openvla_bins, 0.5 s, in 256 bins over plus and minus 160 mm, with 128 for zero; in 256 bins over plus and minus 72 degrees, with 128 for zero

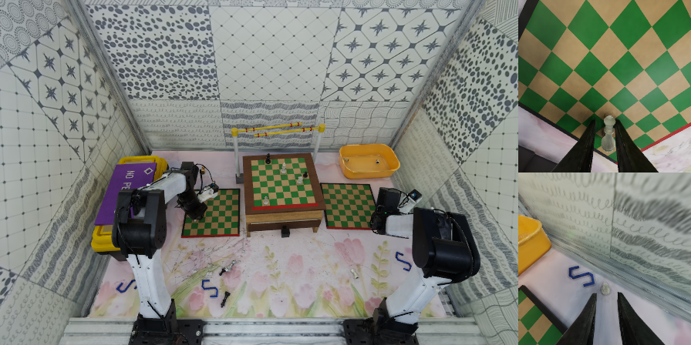R 528 148 937, 75 -1 66, 50 67 -55, 26. L -235 162 972, 6 58 81, 71 55 -44, 24. Camera 879, 1 -63 -78

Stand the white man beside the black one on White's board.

128 128 128 128 128 128 81 139 110 139 109 111 145 73
